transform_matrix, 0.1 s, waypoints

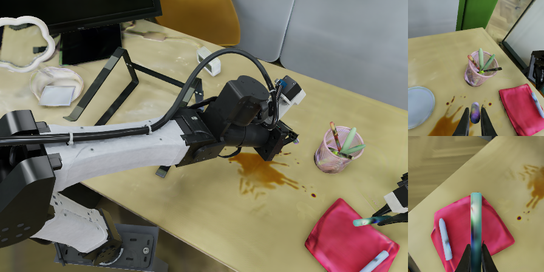R 88 -162 114, -28 68 -68, 95 32 -7, 11. L 230 20 174, 30 -80 -52, -81 -50 30, 12. Camera -75 148 695, 48 8 -87, 9 -100 -4
right matrix: -0.167 0.946 -0.278 0.088 0.661 0.316 0.680 -0.162 0.731 -0.070 -0.678 0.114; gripper: 0.011
left matrix: 0.501 -0.811 0.302 0.230 -0.330 -0.502 -0.799 0.020 0.800 0.301 -0.520 0.174; gripper: 0.012

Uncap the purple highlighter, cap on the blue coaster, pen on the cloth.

right matrix: -0.332 0.905 -0.266 0.083 0.699 0.426 0.575 -0.157 0.634 0.005 -0.774 0.104; gripper: 0.000
left matrix: 0.491 -0.807 0.328 0.269 -0.436 -0.553 -0.710 0.017 0.754 0.206 -0.623 0.159; gripper: 0.000
